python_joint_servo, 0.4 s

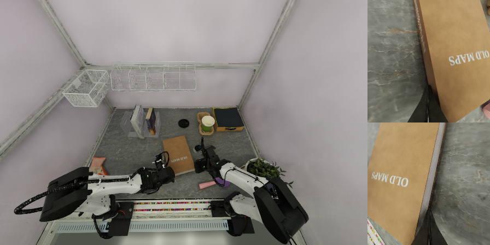R joints 28 73 26 -10 -16 12, 225 -133 31, 32 48 -82, 41 -85 -34, 0. L joints -68 88 37 -12 -25 -71, 184 39 29, 54 -22 -81, 7 -95 30, 0. Camera -50 -64 793, 63 0 -78, -1 -100 -1
right.servo_j([0.483, 1.273, 0.447, -0.183, -0.271, 0.208])
right.gripper.move(0.000)
left.servo_j([-1.179, 1.534, 0.653, -0.218, -0.433, -1.238])
left.gripper.move(0.000)

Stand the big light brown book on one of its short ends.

right.servo_j([0.515, 1.159, 0.634, -0.365, -0.410, 0.201])
left.servo_j([-1.164, 1.409, 0.801, -0.309, -0.403, -1.220])
